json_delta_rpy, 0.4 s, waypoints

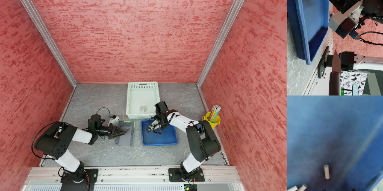R 320 -166 39, 33 15 -93, 74 57 36, 24. L 217 65 103, -5 -99 -13, 2 -14 99, 10. Camera -133 -58 888, 64 -1 -77, -1 -100 0

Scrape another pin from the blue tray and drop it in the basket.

{"right": {"position": {"x": -2.2, "y": -2.3, "z": -11.7}, "rotation": {"roll": -1.1, "pitch": 2.0, "yaw": 0.6}}, "left": {"rotation": {"roll": 0.0, "pitch": 0.1, "yaw": 0.0}, "grip": 0.00}}
